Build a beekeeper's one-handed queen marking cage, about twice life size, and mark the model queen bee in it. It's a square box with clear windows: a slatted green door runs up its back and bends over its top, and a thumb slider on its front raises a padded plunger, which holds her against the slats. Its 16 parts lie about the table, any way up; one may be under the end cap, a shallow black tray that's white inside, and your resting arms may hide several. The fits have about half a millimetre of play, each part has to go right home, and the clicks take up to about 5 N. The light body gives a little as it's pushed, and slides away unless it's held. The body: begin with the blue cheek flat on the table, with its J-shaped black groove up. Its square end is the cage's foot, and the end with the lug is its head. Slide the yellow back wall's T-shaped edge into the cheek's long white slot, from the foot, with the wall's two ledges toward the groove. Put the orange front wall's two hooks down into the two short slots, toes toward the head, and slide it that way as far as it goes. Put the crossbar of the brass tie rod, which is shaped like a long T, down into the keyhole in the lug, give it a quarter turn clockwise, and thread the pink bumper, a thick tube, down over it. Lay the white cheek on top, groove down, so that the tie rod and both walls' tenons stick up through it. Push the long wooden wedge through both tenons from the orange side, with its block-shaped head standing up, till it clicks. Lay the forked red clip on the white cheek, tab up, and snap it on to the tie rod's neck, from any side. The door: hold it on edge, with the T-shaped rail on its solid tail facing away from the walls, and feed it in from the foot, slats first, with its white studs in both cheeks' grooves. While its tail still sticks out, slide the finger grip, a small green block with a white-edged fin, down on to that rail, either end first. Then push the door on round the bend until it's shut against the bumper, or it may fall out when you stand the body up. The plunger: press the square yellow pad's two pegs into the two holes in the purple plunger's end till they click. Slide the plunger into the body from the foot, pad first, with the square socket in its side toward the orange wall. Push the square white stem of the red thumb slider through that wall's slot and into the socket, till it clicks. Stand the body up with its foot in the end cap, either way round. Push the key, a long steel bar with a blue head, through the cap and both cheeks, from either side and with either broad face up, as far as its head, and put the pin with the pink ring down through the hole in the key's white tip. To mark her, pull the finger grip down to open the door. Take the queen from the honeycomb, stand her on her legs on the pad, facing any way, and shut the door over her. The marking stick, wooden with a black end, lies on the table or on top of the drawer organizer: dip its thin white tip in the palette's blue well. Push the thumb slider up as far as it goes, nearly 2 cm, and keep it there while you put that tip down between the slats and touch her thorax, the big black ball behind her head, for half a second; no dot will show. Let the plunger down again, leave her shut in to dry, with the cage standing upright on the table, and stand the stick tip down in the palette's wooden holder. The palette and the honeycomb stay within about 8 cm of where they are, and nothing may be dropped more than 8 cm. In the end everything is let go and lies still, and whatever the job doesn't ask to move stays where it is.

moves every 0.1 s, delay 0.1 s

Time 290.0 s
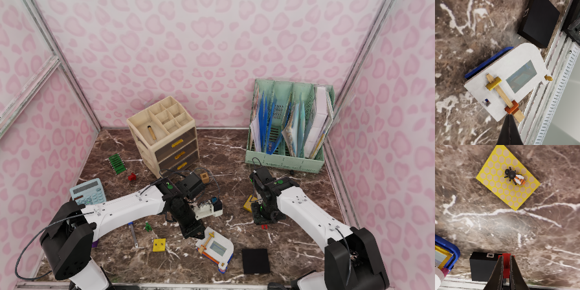C550 R539703334498600508599501513010 L485701318542586472535456417000

R516428492505473498491
R513436490505472498491
R510444488505472498491
R503461484504471497491
R497473483504471497491
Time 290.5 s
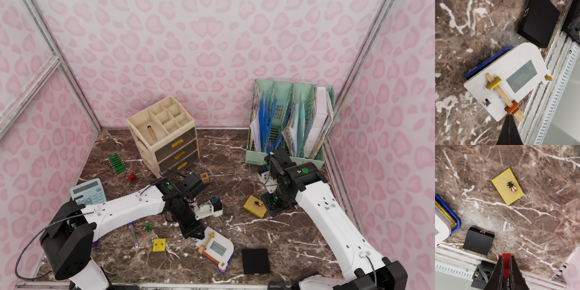C550 R543678334496599516591497542010 L485701318542586472536456417000

R492483483504471497491
R488486485505471498491
R487487487507471499491
R487489488507471499491
R487490488507472499491
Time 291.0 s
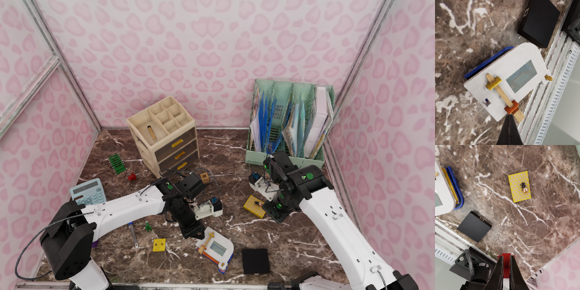C550 R541674328494598518571491570010 L485701318542587472536456417000

R487493487506472498491
R487494488506472498491
R487494488506472498491
R487494488506472498491
R487494488507472499491
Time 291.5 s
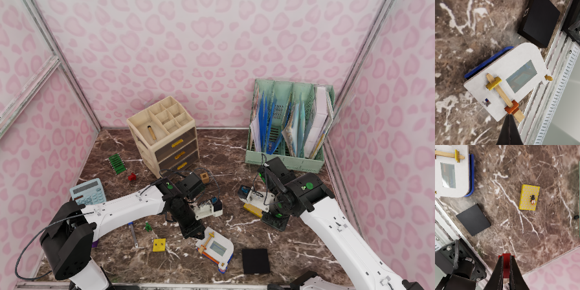C550 R537672324491597521543485589010 L485701318542587472536456417000

R487494488507473499491
R487493489507473499491
R486493489507472499491
R486493490506472499491
R486493489506472500491
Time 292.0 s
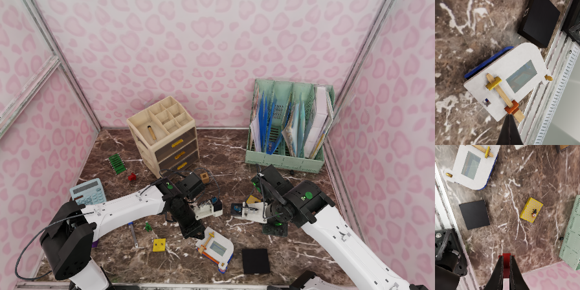C550 R533672319488597523510478597010 L485701318542587472536456417000

R486493489506473500491
R485493487506472500491
R485493487506472500491
R485494487506472500491
R486494487506473500491
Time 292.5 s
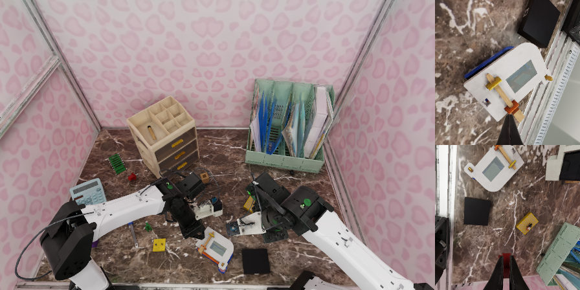C550 R528671315484596523476474594010 L485701318542587472536456417000

R486494487506472500491
R486493487506472500491
R486493487506472500491
R486493487505472500491
R486492487505472501491
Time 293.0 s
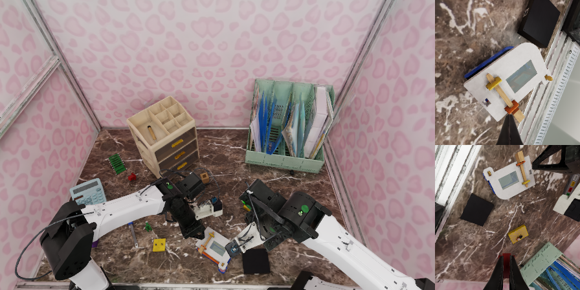C550 R524670311481596522446471579010 L485701318542587472536456417000

R485492486505472501491
R483493485505472501491
R482495484504472501491
R480505482502473499491
R479515479500474497491
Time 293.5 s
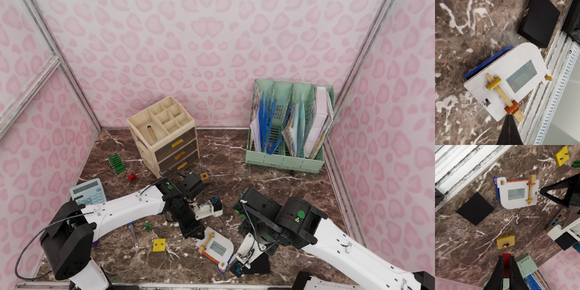C550 R520670307478595520422470555010 L485701318542587472536456417000

R478527477497477494491
R479532478496480493491
R480529481496484494491
R480529481496486495491
R480530480496486495491
